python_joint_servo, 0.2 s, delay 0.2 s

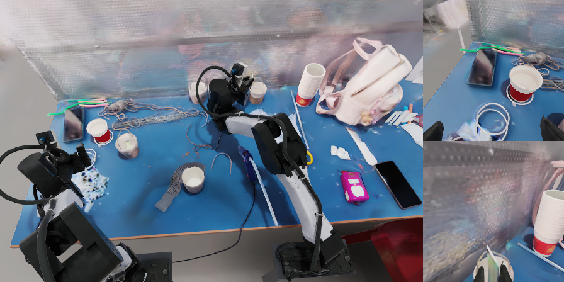R joints 28 144 103 41 75 -1, 588 -137 159, 68 -74 -1, -74 -68 2, 12. L joints 40 78 32 21 23 9, 339 461 153, 90 25 -37, 27 -96 1, 88. Camera -95 36 828, 54 -2 -84, -7 -100 -1
right.servo_j([0.483, 2.516, 1.802, 0.716, 1.314, -0.025])
right.gripper.move(0.012)
left.servo_j([0.698, 1.354, 0.563, 0.373, 0.407, 0.161])
left.gripper.move(0.088)

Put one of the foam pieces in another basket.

right.servo_j([0.406, 2.576, 1.861, 0.705, 1.232, -0.022])
right.gripper.move(0.009)
left.gripper.move(0.087)
